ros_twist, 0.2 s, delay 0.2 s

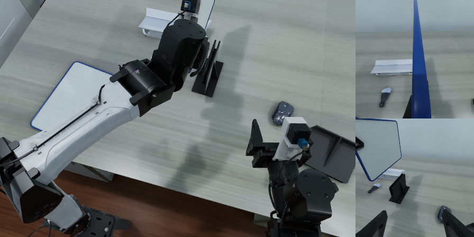R 318 -183 286, 95 25 -16, 26 -97 0, 76. L 477 43 336, 93 -3 -37, -3 -100 1, 6. Camera 60 -33 807, 38 10 -92, 26 -96 0

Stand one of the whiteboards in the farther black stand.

right_twist: {linear: {x: 0.000, y: 0.000, z: 0.000}, angular: {x: 0.00, y: 0.00, z: 0.00}}
right_gripper: {position: 0.077}
left_twist: {linear: {x: -0.003, y: -0.019, z: -0.046}, angular: {x: 0.00, y: 0.00, z: 0.00}}
left_gripper: {position: 0.000}
